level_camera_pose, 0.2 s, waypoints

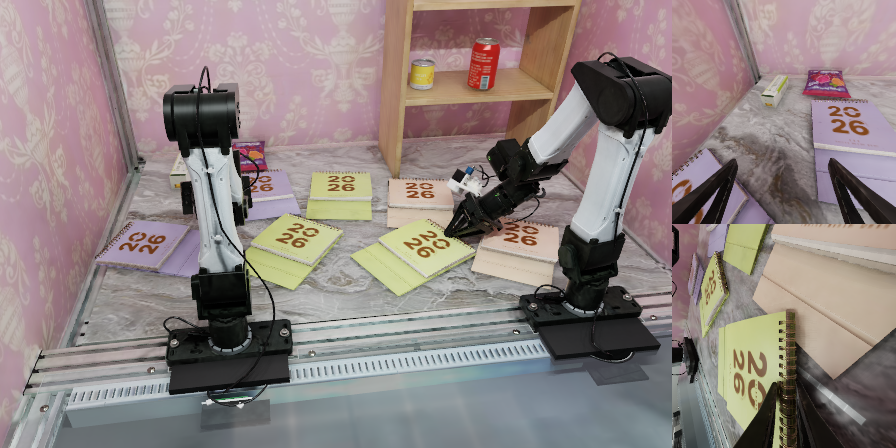R 250 634 925, -71 71 7, 65 60 46, 21. L -267 570 990, -39 34 86, 92 10 38, 95. Camera 657, 0 55 83, 100 0 0
R563658481429571507565560546021 L433643497461534586592510538095

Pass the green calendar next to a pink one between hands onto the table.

R565656481430571508565559548000
